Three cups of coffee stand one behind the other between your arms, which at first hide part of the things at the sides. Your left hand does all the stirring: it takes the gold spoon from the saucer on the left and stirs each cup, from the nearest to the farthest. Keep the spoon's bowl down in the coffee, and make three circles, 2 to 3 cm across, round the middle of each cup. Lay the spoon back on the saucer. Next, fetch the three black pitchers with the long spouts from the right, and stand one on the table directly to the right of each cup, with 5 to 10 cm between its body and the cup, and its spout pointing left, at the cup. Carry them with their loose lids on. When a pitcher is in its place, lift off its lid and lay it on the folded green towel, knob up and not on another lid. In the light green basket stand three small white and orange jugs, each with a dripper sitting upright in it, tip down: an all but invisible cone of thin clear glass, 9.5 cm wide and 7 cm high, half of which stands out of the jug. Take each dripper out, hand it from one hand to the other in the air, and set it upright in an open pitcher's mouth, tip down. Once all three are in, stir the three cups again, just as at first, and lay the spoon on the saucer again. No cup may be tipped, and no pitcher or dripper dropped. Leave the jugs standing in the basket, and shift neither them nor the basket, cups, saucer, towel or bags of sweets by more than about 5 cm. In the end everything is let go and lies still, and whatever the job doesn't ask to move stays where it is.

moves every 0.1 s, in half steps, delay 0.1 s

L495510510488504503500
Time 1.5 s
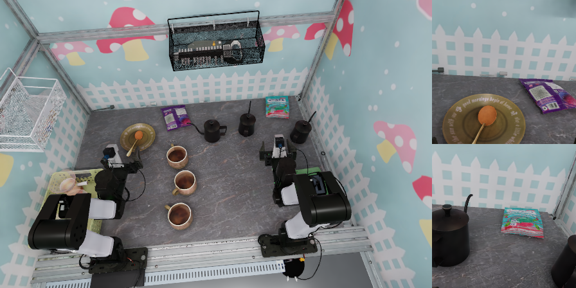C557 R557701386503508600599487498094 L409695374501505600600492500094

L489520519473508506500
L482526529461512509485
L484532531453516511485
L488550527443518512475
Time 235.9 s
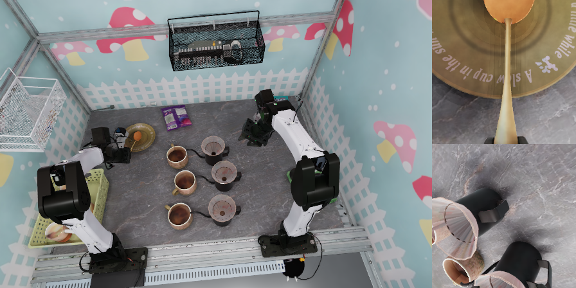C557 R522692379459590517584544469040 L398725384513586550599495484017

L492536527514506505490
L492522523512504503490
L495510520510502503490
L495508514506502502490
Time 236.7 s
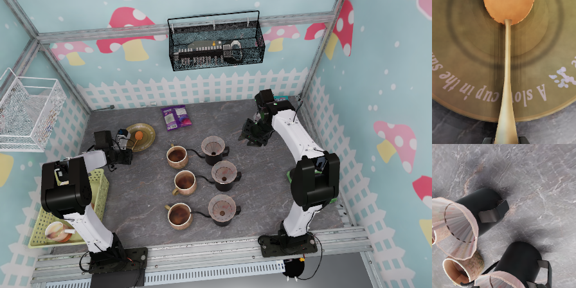C557 R522692379459590517584544469040 L398729387512584554598498482027

L498506506
hold
hold
L502482498
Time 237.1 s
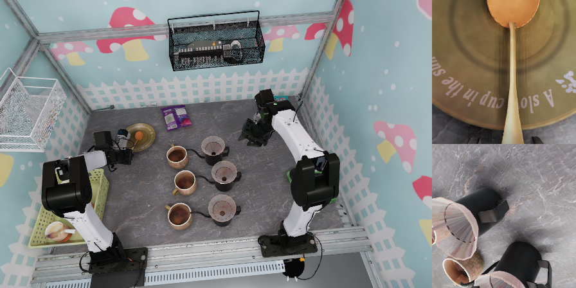C557 R522692379459590517584544469040 L397730388512583555598498481035

L502468498
L500442498
L500414500
L498394506
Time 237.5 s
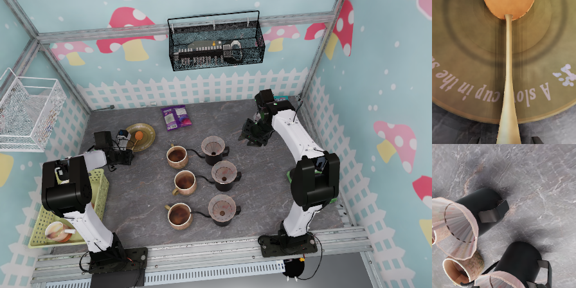C557 R522692379459590517584544469040 L398729387513584552598497481035

L500394506
L500418500
L500440494
L501458492
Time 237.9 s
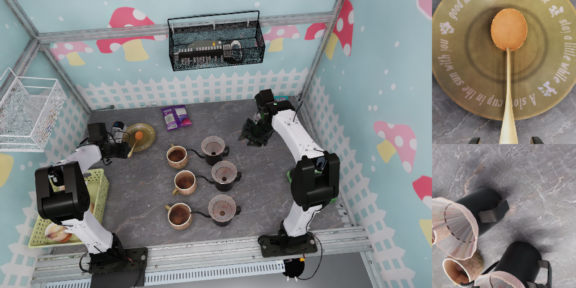C557 R522692379459590517584544469040 L397717388513583554598498481035

L500464494
L500464498
L500462502
L500460504
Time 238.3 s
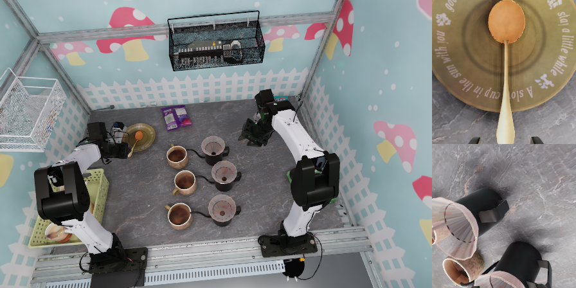C557 R522692379459590517584544469040 L397718387513584552598497481035

L500460506506498502500
L499464508506498502500
L500478506
L500496500
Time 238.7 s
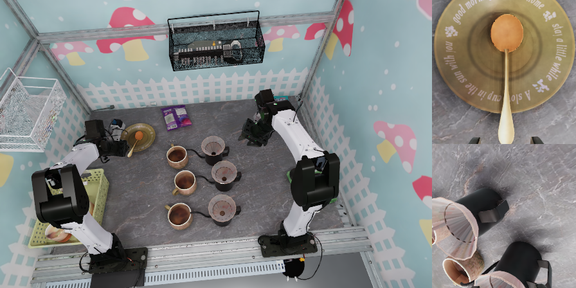C557 R522692379459590517584544469040 L397712388512582555598498481035

L500506496
L500506498
L498504500
L498504500
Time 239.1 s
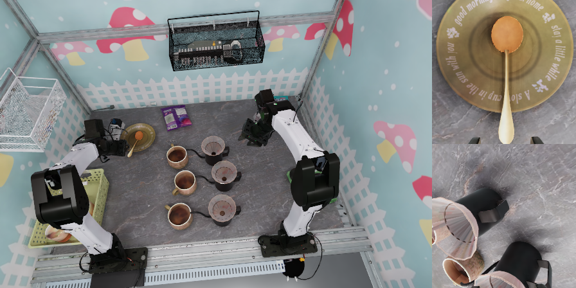C557 R522692379459590517584544469040 L397712388512583554598498481035

L498504500
hold
hold
hold
